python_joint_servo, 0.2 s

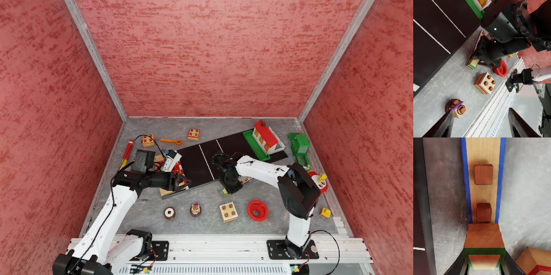R joints 44 110 77 -56 -1 103, 250 -59 34, 0 1 -100, -85 -52 0, 31. L joints -11 59 50 -48 49 -5, 208 135 206, 21 -81 -55, -45 -58 68, 62. Camera -119 58 886, 63 -1 -78, -1 -100 1
right.servo_j([0.772, 1.920, 1.340, -0.982, -0.011, 1.795])
right.gripper.move(0.031)
left.servo_j([-0.184, 1.026, 0.880, -0.845, 0.850, -0.087])
left.gripper.move(0.062)

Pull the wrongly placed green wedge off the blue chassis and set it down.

right.gripper.move(0.000)
left.gripper.move(0.061)
